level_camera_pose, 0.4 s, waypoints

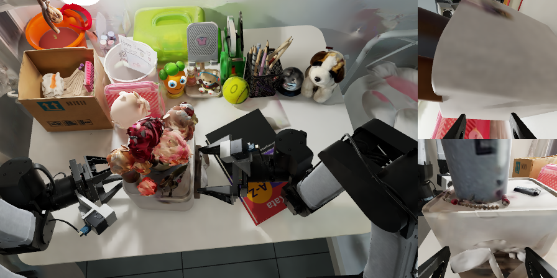R -5 650 216, -99 11 0, 1 6 100, 87. L -177 653 214, 89 15 43, 0 94 -34, 51. Camera 728, 1 91 40, 100 -1 0
R499663304401511500501506600087 L456663303589515543500594466051

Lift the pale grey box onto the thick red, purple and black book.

R499661305401511502502505600088 L455662304589515544499595470050
